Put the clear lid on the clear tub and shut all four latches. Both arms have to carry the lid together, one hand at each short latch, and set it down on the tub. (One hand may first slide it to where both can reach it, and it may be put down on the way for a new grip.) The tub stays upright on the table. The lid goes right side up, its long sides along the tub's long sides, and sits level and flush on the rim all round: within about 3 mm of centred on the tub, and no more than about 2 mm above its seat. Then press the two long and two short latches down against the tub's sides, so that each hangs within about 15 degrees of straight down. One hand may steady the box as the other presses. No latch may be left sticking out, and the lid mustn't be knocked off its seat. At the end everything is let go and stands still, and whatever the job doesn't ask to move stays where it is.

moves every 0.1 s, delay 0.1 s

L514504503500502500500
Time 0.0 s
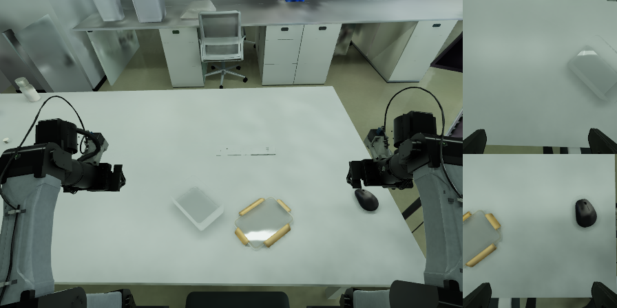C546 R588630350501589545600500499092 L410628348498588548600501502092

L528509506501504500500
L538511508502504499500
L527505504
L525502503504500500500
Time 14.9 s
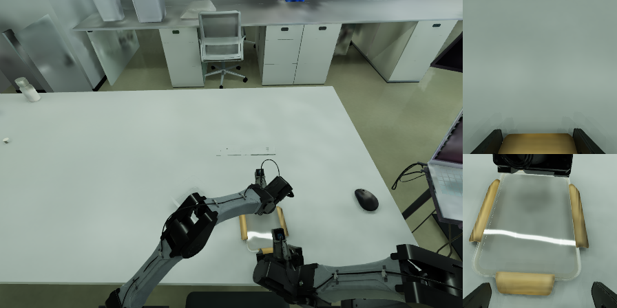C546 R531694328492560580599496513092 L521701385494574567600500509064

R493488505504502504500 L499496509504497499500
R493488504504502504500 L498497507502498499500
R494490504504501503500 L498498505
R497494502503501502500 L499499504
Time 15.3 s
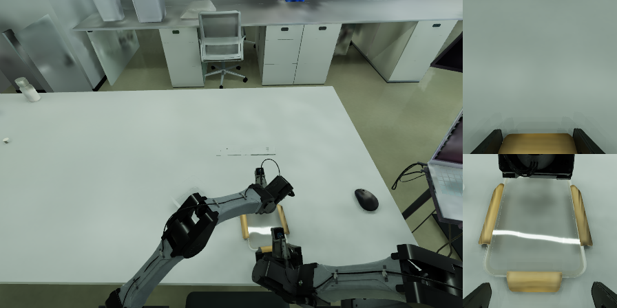C546 R529691329491557581599498512092 L521700387493573568599500511064

R499497501 L499499502
hold
hold
hold
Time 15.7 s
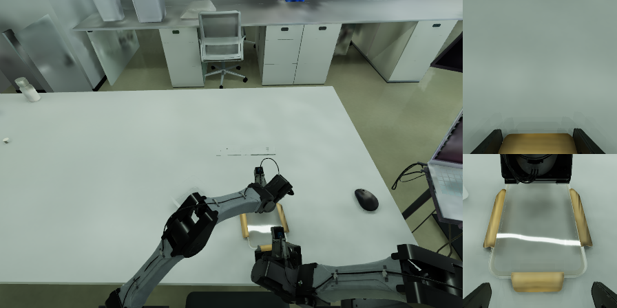C546 R529690329492556582599499511092 L521700387493572569599499511064

hold
R498510502499500500495
R496520505499500500495
R499526504499500498492
R507528502498500495495
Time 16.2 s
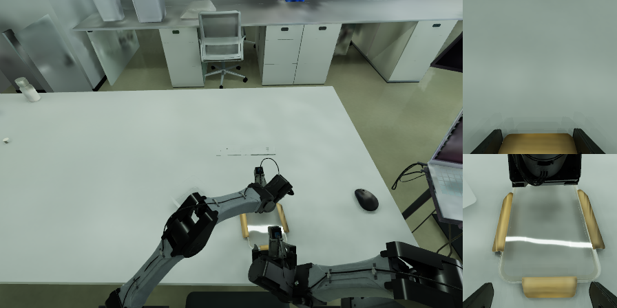C546 R524693331488554583599504511086 L521700387493572569599499511064

R513527501497500493494
R515526500497500493500
R514521499497499494500
R515517498497499494500
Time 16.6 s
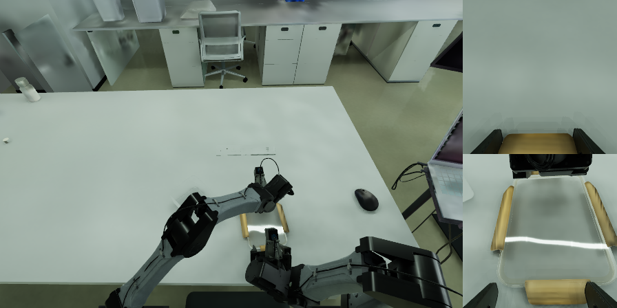C546 R524697332489554584599504511081 L521700387493572569599499511064

R514513498497499494500
R513512498497499494500
R513512498497500494500
R513512498497500495500
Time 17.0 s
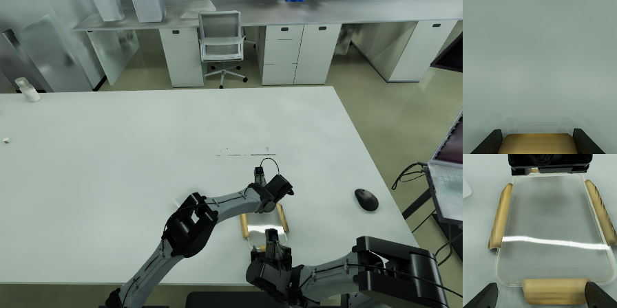C546 R525698331490554583599502511081 L521700387493572569599499511064

R510510498497500496495
R507507498498499497495
R503504499499499498492
R502502499499500499492
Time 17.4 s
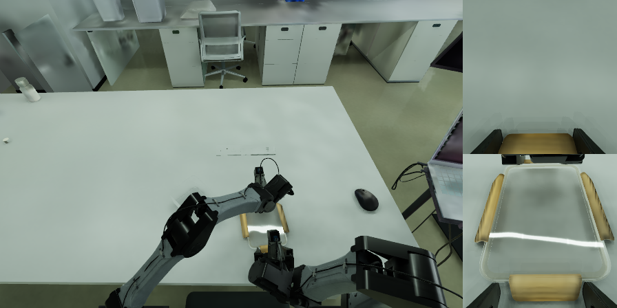C546 R527700331491556582599499512074 L521700387493573568599499511064

R500500500500500500492
R500499501500500500492
R500499501500500500492
R499499500500500501492
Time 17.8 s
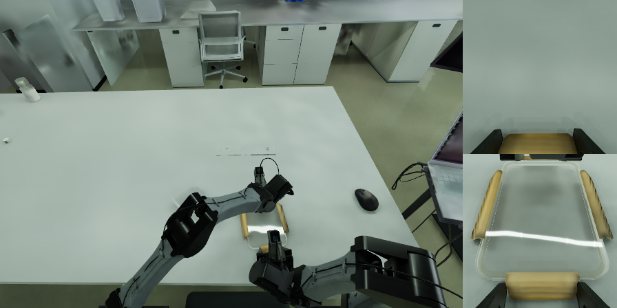C546 R527701331491557582599498512065 L521700387493573568599499511064

R499499500500500501495
R499499500500500501495
R499493500500500501506 L500494500
R499487500 L500487500
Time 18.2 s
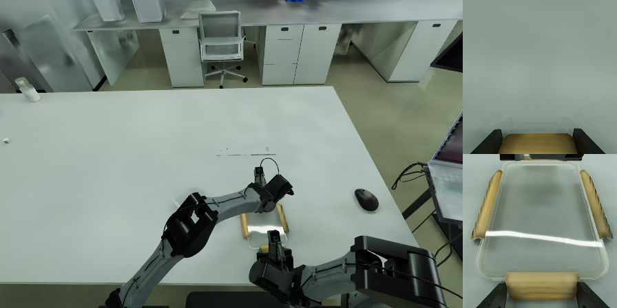C546 R528701331491557582599498512064 L521700387493573568599499511064

R498480501 L500481500
R496475503502501503500 L501473502
R496479504503502503500 L502473504503501501500
R496484505503502502500 L502476505504501501500
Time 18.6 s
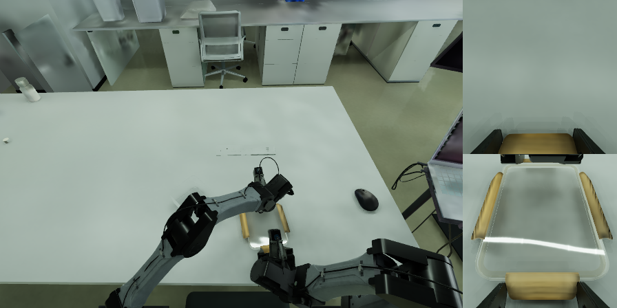C546 R528697330491559580599498513064 L521699386493575566599499513064

R497488504503502501500 L501478505504501501500
R496488505504502502500 L501478505504501501500
R496488505504502502500 L501478505504501501500
R497489505504502502500 L501478505504501501500
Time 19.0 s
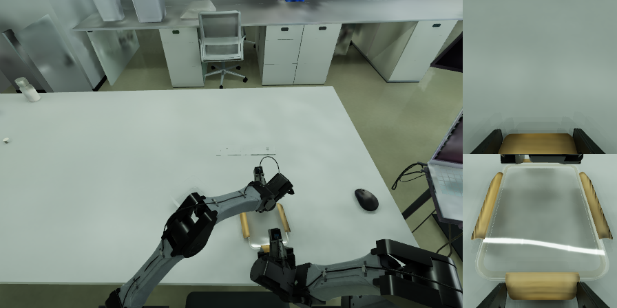C546 R528697330491559580599498513064 L521699386493575566599499512064

R497490504504501502500 L500481504504501501500
R497492503503501501500 L500484504504500500500
R498494502 L500488502
R499496501 L500494501
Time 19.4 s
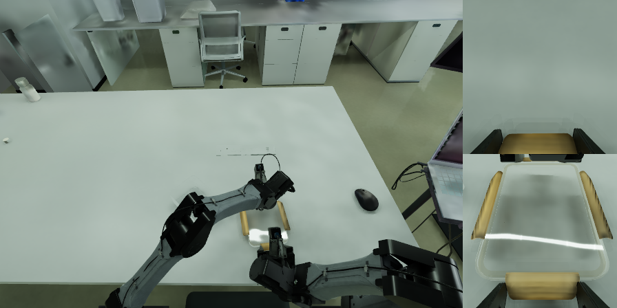C546 R527695331491557582599499511064 L521694387493573568599500511064

R499498501
hold
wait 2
R495483502500498500500 L492484501499498500500
R490466503499496500500 L483466502499496500500
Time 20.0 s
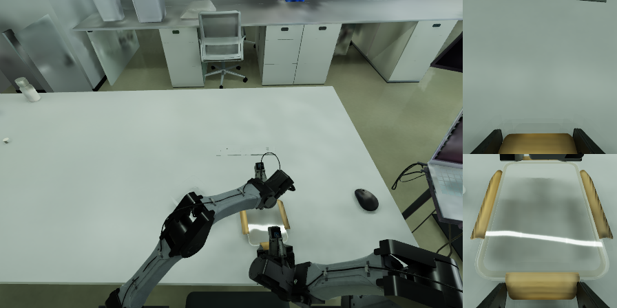C546 R527692331491557582599499512064 L520692387492573568599500512064

R482456506498494500500 L472454505499494499500
R479457509498492499500 L465451508499492498500
R477475510496490498500 L460469507498491498500
R478489510495489498500 L458487507497489498500
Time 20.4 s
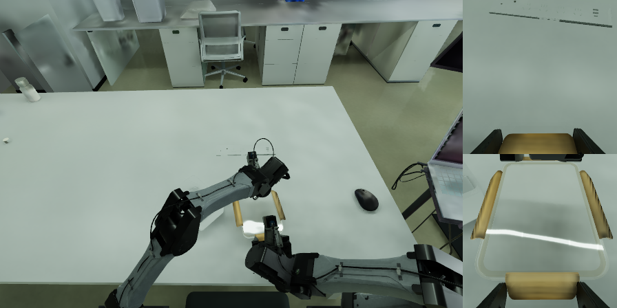C546 R520677334485557581598498519064 L509676390487573568598500519064

R478501508493488498500 L458503504495489498500
R475507507492487499500 L454512502493488499500
R473509507491487498500 L451514501493488499500
R473510507491487498500 L451513501493488498500
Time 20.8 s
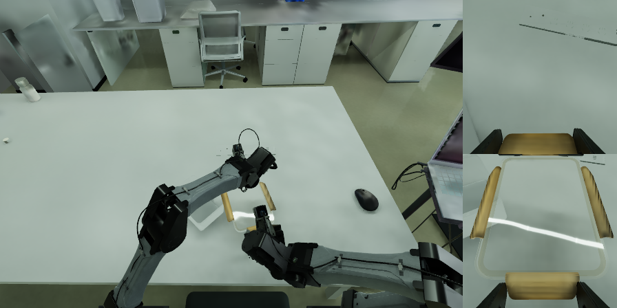C546 R514676337478560577596498529064 L498675392481574564596500528064

R473510508492487498500 L451511500494487498500
R473511508492486497500 L451510500494487498500
R474511508492486497500 L451511499494487498500
R473511508492486497500 L450511499493487497500
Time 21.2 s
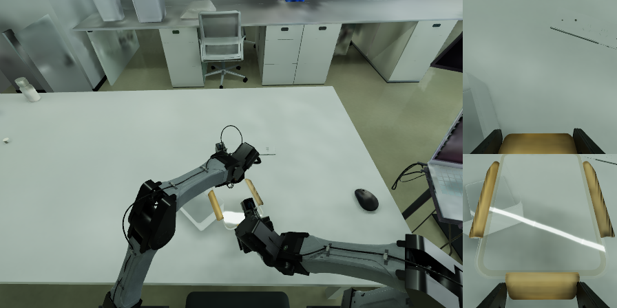C546 R506675341471564571592498540064 L484675393475576559592499540064

R472511509492486498500 L449512498493486497500
R472512508492486498500 L451512498493487497500
R472513508492486497500 L451512497494487497500
R472513509492486497500 L450512497494486497500
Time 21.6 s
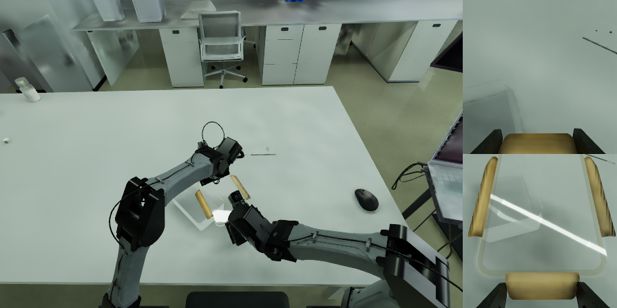C546 R497675346464567564586498551064 L469675395470579553586499551064

R473514508492486497500 L453512496494487497500
R475515507492486496500 L456514495494487497500
R478517506492487496500 L460515494494488497500
R480517504492488497500 L464515493495489497500
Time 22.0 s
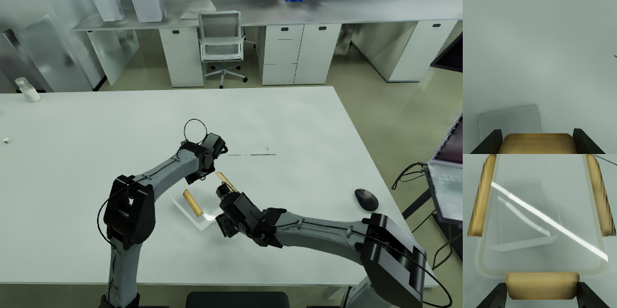C546 R489675350459570558580498560064 L455675396466581547580499560064

R485517501493490497500 L472514493495491497500
R488517500493492497500 L477513493495492497500
R489517500493493497500 L480513494496493498500
R489518499493493498500 L481513494496493498500
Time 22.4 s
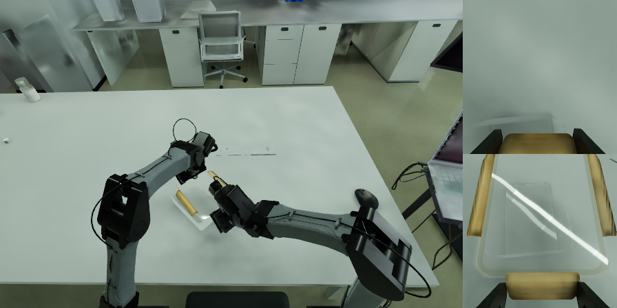C546 R485675353456573553575497566064 L448676396464583543575499566064

R490518498494493498500 L482513493496494498500
R492517498494494498500 L484513493496494498500
R492517497494494498500 L484513493496494498500
R492517498494494498500 L485513493496495498500
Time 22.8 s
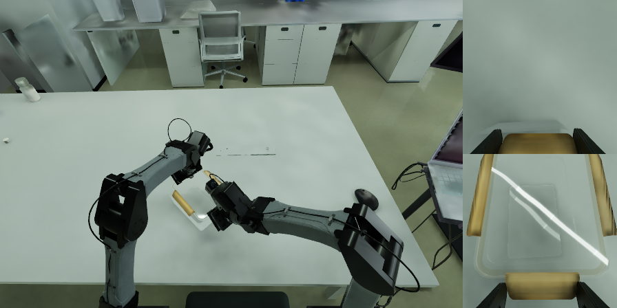C546 R483675354455573552574497568064 L445676396463583542574499568064

R492517497494494498500 L485513493496494498500
R494517496494495498500 L488512493496495498500
R496517495494496498500 L491512493497496498500
R497517495494496498500 L493512493497497498500
